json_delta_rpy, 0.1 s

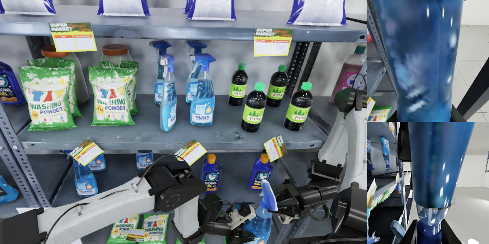R 182 -255 319, -5 97 -22, -100 -5 -1, 29. L 179 -232 188, -10 -97 -23, -100 9 3, 43. Camera -200 58 873, 83 -10 -55, -10 -99 3

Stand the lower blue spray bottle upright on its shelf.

{"right": {"position": {"x": 0.1, "y": 0.1, "z": -0.3}, "grip": 0.00}, "left": {"position": {"x": 0.0, "y": -0.1, "z": -0.7}, "rotation": {"roll": 0.1, "pitch": -0.2, "yaw": -0.1}, "grip": 0.01}}
